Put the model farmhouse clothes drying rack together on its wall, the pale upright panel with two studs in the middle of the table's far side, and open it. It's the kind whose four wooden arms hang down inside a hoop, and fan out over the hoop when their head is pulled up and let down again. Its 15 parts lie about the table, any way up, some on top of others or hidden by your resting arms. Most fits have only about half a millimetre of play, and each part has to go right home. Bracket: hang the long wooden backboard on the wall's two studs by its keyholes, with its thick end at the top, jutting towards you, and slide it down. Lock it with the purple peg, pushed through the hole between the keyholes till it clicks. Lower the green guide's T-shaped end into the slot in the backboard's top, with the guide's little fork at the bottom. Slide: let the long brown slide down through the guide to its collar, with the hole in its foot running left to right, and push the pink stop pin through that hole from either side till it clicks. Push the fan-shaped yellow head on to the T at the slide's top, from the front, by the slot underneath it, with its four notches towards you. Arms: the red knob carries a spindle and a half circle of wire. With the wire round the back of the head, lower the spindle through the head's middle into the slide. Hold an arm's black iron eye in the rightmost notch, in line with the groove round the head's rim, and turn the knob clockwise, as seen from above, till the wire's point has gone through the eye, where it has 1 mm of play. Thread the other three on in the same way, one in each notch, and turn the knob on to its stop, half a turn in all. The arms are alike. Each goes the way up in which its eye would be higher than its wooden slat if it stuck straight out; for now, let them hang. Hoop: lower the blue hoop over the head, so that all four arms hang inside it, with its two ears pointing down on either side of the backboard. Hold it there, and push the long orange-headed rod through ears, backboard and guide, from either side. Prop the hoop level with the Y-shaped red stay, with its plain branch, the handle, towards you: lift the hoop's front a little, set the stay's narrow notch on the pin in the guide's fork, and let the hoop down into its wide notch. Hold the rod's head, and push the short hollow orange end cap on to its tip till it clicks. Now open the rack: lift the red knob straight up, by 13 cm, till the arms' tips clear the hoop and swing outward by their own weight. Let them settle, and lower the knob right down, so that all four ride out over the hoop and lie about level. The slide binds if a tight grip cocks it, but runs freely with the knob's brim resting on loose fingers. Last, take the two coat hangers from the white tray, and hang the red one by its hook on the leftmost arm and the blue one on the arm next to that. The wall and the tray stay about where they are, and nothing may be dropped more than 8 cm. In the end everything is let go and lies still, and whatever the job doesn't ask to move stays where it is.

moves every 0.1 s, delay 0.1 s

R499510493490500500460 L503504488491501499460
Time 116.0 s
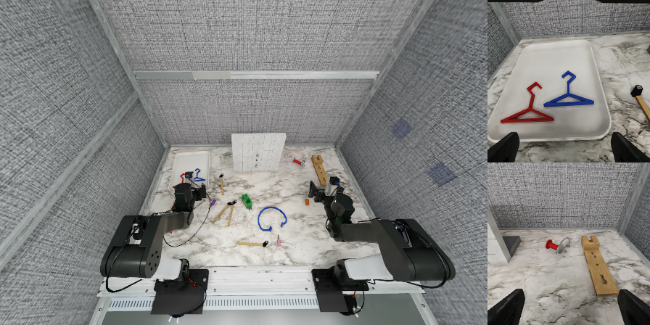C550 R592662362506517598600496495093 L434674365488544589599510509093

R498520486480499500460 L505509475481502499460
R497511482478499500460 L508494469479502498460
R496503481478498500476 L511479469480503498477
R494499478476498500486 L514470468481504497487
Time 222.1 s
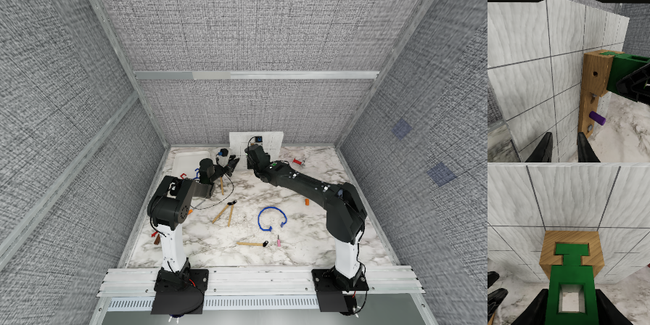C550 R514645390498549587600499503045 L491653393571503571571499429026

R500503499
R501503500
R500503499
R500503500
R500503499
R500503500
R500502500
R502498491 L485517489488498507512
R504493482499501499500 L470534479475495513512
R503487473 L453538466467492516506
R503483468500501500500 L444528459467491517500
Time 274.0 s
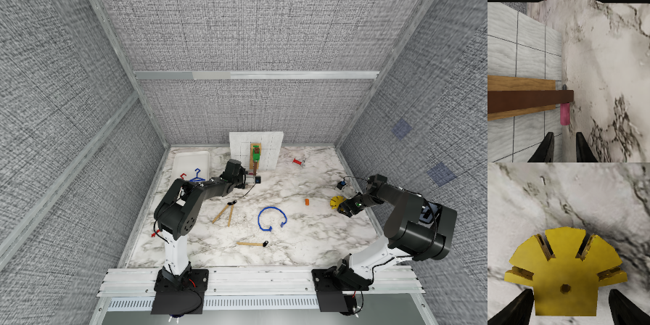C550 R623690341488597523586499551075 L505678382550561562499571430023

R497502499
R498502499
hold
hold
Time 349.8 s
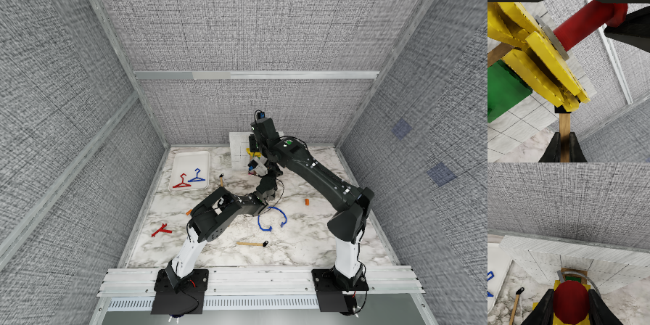C550 R513616390488550586599497516034 L531639381516482597553418477010

hold
R500502501
R500502501500500500518 L499501500500500500518
R500502500500500500518 L500501500500500500518
R500502500500500500516 L500500500500500500510
R500499502
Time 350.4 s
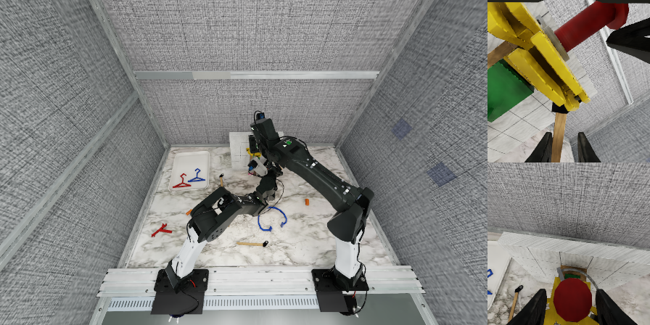C550 R513617389488551585599496516050 L531639381516483597553418477027

R500498503
R500498503
R500497503
R500496503
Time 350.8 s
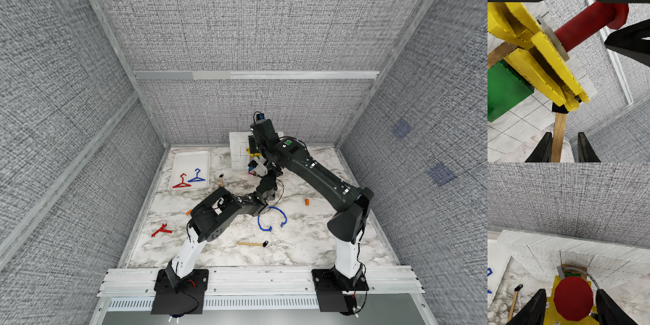C550 R513618389489552585599496516050 L531639381516483597553418477027

R500496503
R500496502
R500498501
hold
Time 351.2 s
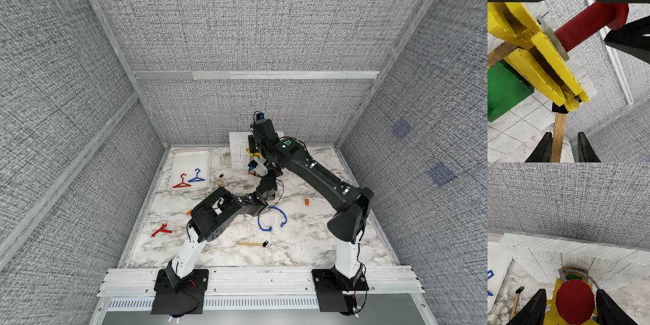C550 R513617389488550586599497516050 L531639381516483597553418477027

hold
hold
hold
R502496491 L498502494501499499508
R503491483499501499500 L497505488502499498508
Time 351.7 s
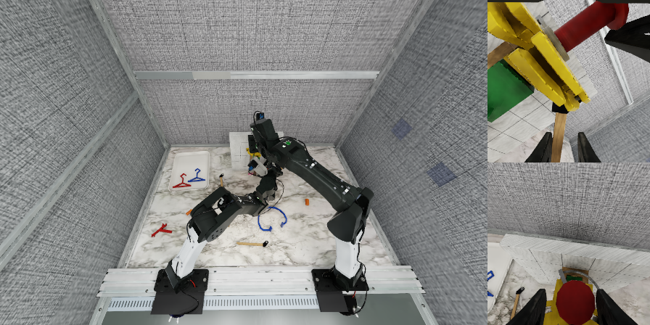C550 R513617390488550586599497516050 L531639381515482597553418477030

R505487480500501500500 L494516477499500502500
R505480478 L496525468495503507500
R506480482 L487535459489506518500
R506485488 L478535457485508525500
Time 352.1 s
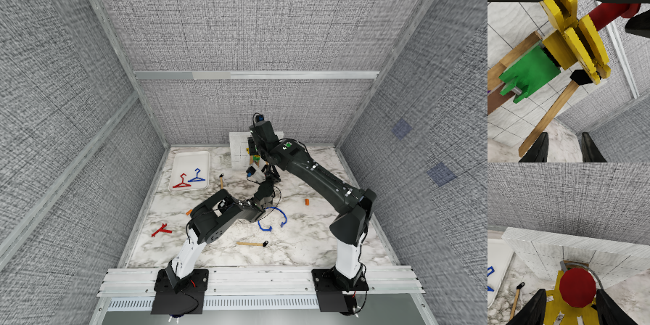C550 R513616385488550586599496516050 L528649372519490598559421481034

R505492492 L461540455480510533500
R504496494 L453548453475512538500
R504496494 L446559450472513543500
R503496494 L442567449470514545500
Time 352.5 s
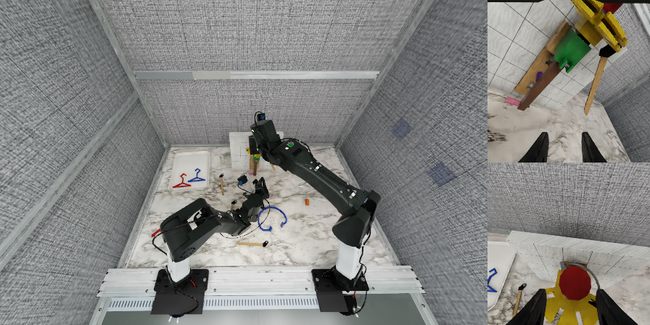C550 R513615385488550586599497515050 L515656359527512596577437487034

R503495494 L438572449469513547500
R502494495 L435573446468513548500
R502494497 L439566448470512544500
R501496499 L441559451472511540500
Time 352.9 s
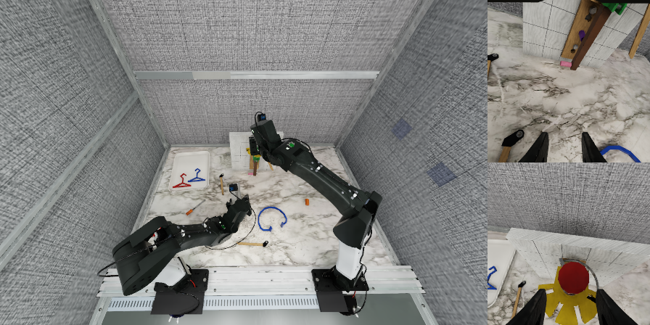C550 R514614384489550586599496515050 L497670344525547585594469489034

L453546462478508531500
L463536471484506523500
L477524481489504515500
L485517488493502510500
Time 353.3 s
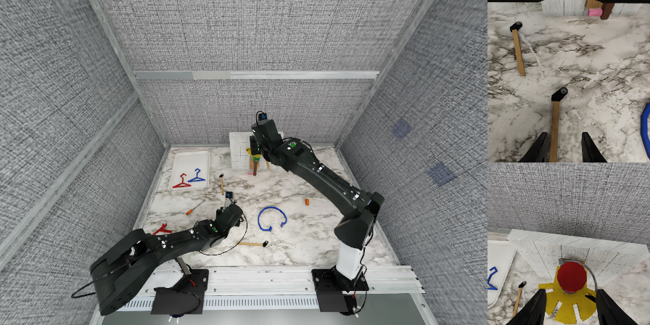C550 R514613383489550586599497515050 L484681334516568572599494484034

L491510494496501506500
L493507496497500504500
L494506497498500503500
L494506497498500503500
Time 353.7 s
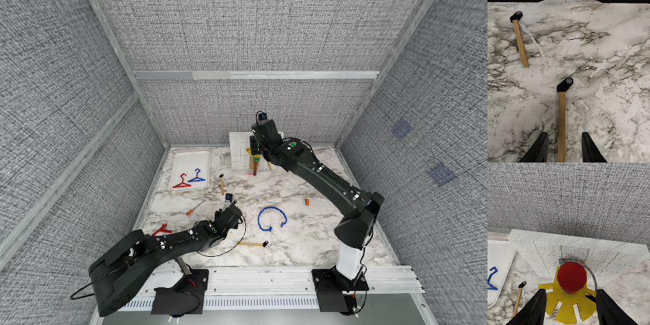C550 R514613383489550586599497515050 L484682333514570570598497483034

L495505498
L496504498
L497503499
L499502500
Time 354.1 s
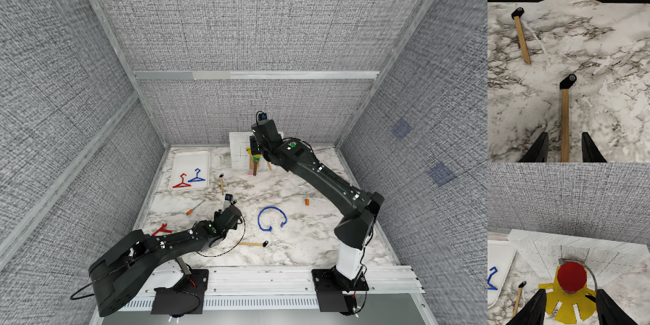C550 R514613383489550586599497515050 L482683332513571569599498483034

L499501500
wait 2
L501500501
L502500502501499501500
L502500502
L502500502
R500502501 L501499503
